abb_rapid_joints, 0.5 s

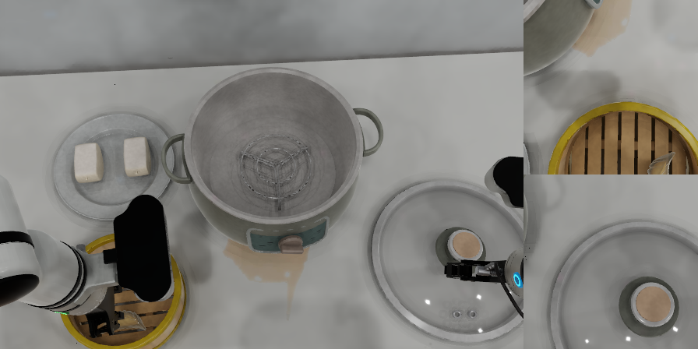R joints 77 63 -21 122 31 -42 -42, 272 -264 112, 27 -6 -96, -22 -98 0, 62. L joints -51 -73 150 104 -65 -64 17, 294 201 103, 10 -3 -99, -99 -4 -10, 26. Camera 112 37 796, 44 -5 -90, -12 -99 0
T_ROB_R: MoveAbsJ [76.7,62.7,-20.8,122.5,31.4,-41.6,-41.9], vmax, fine, tool0;
T_ROB_R: g_MoveTo 61.6;
T_ROB_L: MoveAbsJ [-51.4,-72.7,149.6,104.0,-65.3,-64.4,16.7], vmax, fine, tool0;
T_ROB_L: g_MoveTo 26.5;

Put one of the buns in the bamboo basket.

T_ROB_R: g_MoveTo 62.0;
T_ROB_L: MoveAbsJ [-45.0,-71.0,144.8,99.8,-62.0,-58.7,4.5], vmax, fine, tool0;
T_ROB_L: g_MoveTo 26.9;
